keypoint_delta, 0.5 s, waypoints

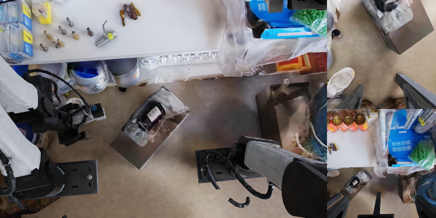R 236 403 288, -4 89 46, 100 1 7, 94. L -201 838 118, 42 91 -2, 29 -16 -94, 59. Camera 1021, 4 98 21, 100 -4 0

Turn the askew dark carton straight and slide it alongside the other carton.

L519585483508486483554479476
